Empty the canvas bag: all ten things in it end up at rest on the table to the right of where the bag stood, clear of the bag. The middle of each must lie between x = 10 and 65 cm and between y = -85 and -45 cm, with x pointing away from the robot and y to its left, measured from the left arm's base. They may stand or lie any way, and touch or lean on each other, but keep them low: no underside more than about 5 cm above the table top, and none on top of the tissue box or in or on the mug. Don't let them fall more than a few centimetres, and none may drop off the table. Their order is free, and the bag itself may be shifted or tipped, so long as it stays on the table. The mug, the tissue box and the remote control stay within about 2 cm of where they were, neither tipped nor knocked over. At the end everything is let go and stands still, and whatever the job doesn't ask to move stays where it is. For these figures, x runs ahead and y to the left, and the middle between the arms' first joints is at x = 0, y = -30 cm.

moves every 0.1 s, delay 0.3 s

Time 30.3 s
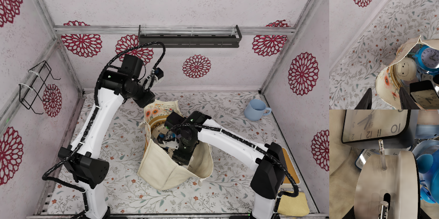C550 R515686340491600498540506592060 L484642385534580549564519425042

hold
R497498497495511502490
R494495493490521503490
R492491493488526505490
R493489495488527505490
R497486497489526504490
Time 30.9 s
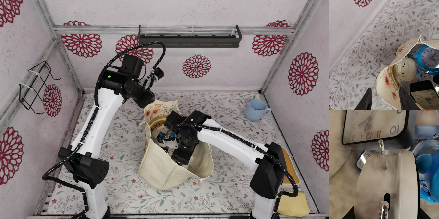C550 R514686340490599497544507590060 L484642385534580549564519425042

R498483498490526503490
R501477499493523503490
R504472500496520504490
R508468501500515504490
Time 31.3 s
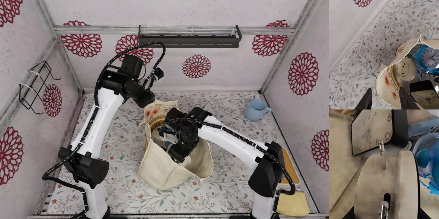C550 R512682339483598491564518575060 L484642385534580549564519425042

R511463501503511504490
R507453504509506509490
R504444506514502513490
R501429510522497521490
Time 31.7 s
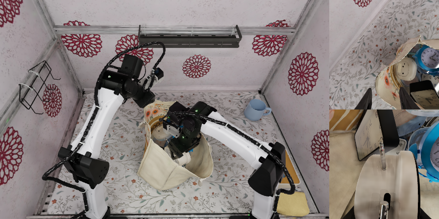C550 R512676340479597491576522561060 L484642385534580549564519425042

R500419514528493526490
R508425510528492524490
R514433506526492520490
R515443503522494515490
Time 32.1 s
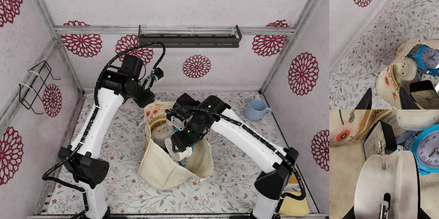C550 R513662342468595502575524562060 L484642385534580549564519425042

R513452502518495510490
R512456506517497507490
R513455510517499506490
R520459515517502505490
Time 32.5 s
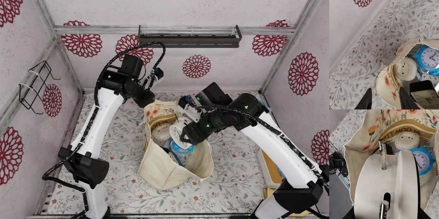C550 R518643343452586519568522570060 L484642385534580549564519425042

R525464520517504503490
R528471525517506501490
R529473527517506500490
R531475533518507499490
